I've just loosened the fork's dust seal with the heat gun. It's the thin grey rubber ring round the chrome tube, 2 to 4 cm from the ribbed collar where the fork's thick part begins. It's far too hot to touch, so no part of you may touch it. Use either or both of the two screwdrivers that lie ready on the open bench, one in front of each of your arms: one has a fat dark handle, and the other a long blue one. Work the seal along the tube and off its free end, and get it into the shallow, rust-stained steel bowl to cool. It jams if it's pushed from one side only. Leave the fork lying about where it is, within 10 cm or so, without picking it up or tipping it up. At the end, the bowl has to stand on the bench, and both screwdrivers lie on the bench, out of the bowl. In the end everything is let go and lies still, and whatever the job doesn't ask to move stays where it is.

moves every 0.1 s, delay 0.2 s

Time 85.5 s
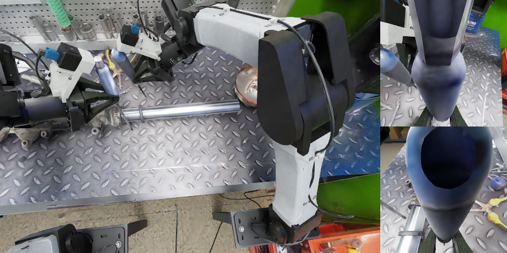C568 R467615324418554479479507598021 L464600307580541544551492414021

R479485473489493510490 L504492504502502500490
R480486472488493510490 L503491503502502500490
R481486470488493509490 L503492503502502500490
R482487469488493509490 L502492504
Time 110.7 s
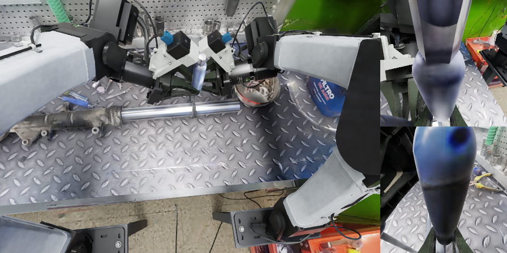C568 R502611319406533496501514599021 L509596309593536495493506400021

R496493498501498504490 L497505499499498503490
R497492498501498504490 L497505499499498503490
R497492499501499504490 L497505499499499503490
R497492500501499504490 L497504499499499503490
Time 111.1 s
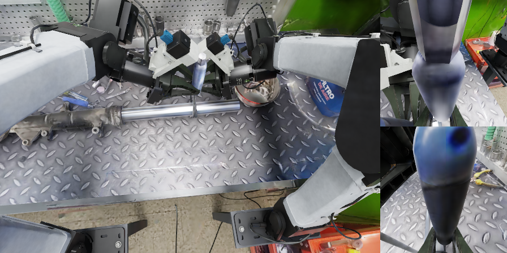C568 R503611319406533496501514599021 L509596309593536495493506400021

R498492499501499504490 L498504499
R499494499
R499495499
R499496499
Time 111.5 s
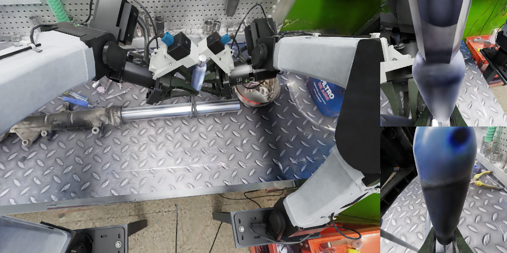C568 R502610319405531496501514599021 L509597309592538496493506400021

R499497500
hold
hold
hold
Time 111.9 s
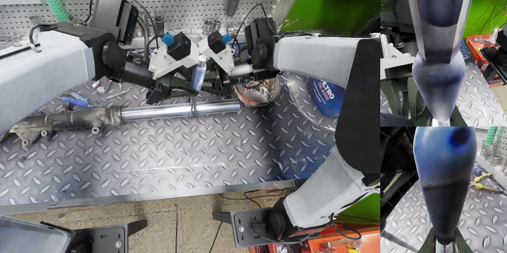C568 R502609319405530496500514599021 L509597309592539496494506400021

hold
R501499500
hold
R503499501 L501500500
R504499501 L503500500
R505499502501501499490 L504500500499501499490
R506499503500502499490 L505500500
R508499504500503499490 L507500500500502499490
